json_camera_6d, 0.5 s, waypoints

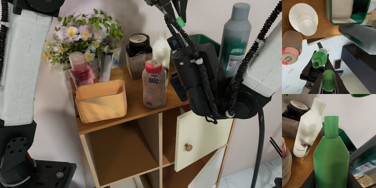R 128 -64 586, 5 -42 90, 86 -45 -26, 43. L 92 -179 553, 43 72 54, 86 -52 1, 19. Camera 428, -6 -80 -60
{"right": {"position": [0.128, -0.064, 0.586], "rotation": [-0.514, -0.788, -0.339, 0.856, -0.447, -0.259], "gripper": 0.043}, "left": {"position": [0.092, -0.179, 0.553], "rotation": [-0.289, -0.456, 0.842, 0.856, -0.518, 0.014], "gripper": 0.019}}

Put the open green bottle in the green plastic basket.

{"right": {"position": [0.126, -0.075, 0.582], "rotation": [-0.488, -0.794, -0.363, 0.870, -0.413, -0.268], "gripper": 0.000}, "left": {"position": [0.076, -0.176, 0.558], "rotation": [-0.308, -0.448, 0.839, 0.880, -0.470, 0.072], "gripper": 0.000}}
